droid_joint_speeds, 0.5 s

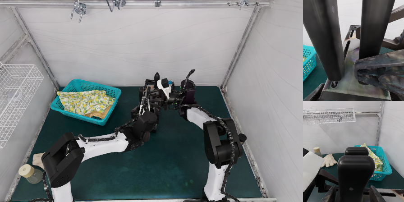R joints 12 109 73 34 -72 -1, 422 -46 261, 11 99 -2, 99 -11 -3, 48. L joints -54 108 71 15 -48 -16, 403 -31 200, 97 -6 -25, -7 -100 -1, 86. Camera -127 -46 878, 65 -1 -76, -2 -100 1

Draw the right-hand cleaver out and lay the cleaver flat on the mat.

[0.00, 0.00, 0.00, 0.00, 0.00, 0.00, 0.49, 0.00, 0.00, 0.00, 0.00, 0.00, 0.00, 0.14]
